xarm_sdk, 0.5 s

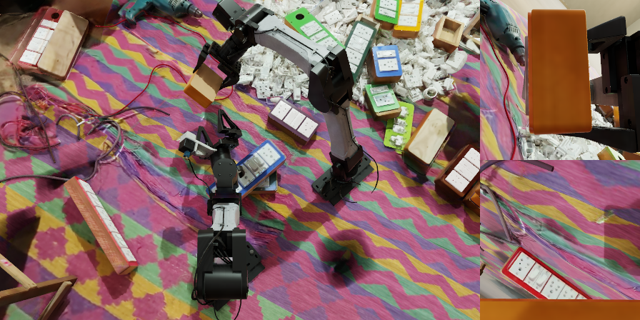R 446 -68 177, 15 71 -69, -80 -32 -50, 82. L 326 14 190, 90 -43 0, -28 -58 77, 95. Camera -26 212 1073, 24 -20 -95, -65 -76 0
right.set_servo_cartesian([445.8, -67.7, 176.9, -143.7, 31.7, -47.2])
right.set_gripper_position(734)
left.set_servo_cartesian([326.2, 13.7, 190.3, 90.1, -40.1, 64.2])
left.set_gripper_position(850)

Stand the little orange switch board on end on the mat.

right.set_gripper_position(362)
left.set_servo_cartesian([377.6, -4.9, 192.9, 90.7, -40.6, 65.2])
